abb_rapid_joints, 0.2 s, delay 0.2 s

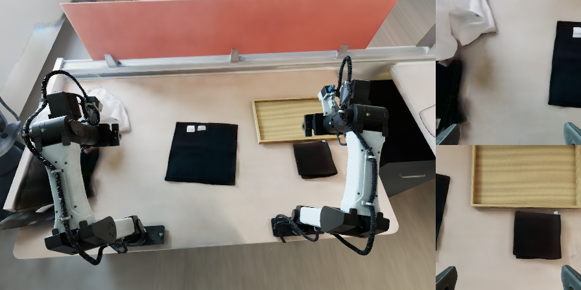R joints -12 76 98 -83 -6 -12, 275 -350 315, 49 0 -87, 2 -100 1, 94. L joints 13 78 99 -84 6 12, 278 358 312, 47 0 -88, -1 -100 -1, 94. Camera -117 10 956, 47 -3 -88, -6 -100 0
T_ROB_R: MoveAbsJ [-11.9,76.2,97.8,-83.1,-6.1,-11.6], vmax, fine, tool0;
T_ROB_R: g_MoveTo 94.0;
T_ROB_L: MoveAbsJ [12.8,77.6,98.7,-83.7,5.7,12.2], vmax, fine, tool0;
T_ROB_L: g_MoveTo 94.0;

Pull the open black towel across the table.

T_ROB_R: MoveAbsJ [-4.2,74.0,92.8,-82.4,-4.0,-11.8], vmax, fine, tool0;
T_ROB_R: g_MoveTo 89.5;
T_ROB_L: MoveAbsJ [8.7,75.6,93.2,-82.3,5.3,17.1], vmax, fine, tool0;
